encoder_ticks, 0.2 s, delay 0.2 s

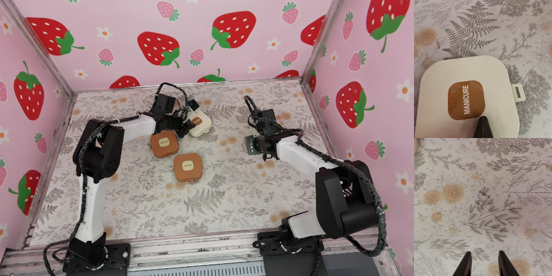R joints 12 80 45 -23 3 5, 331 -244 90, 53 5 -85, 10 -100 0, 29. L joints -27 132 90 -7 24 25, 474 -14 42, 35 -64 -68, -88 -48 -1, 0. Camera -136 -45 849, 56 -2 -83, -7 -100 -2
2189,2959,2557,1790,2087,2109,29,1743,3550,3076,1965,2325,2338,0

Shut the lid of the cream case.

2190,2956,2559,1788,2087,2105,30,1743,3549,3073,1956,2321,2334,0
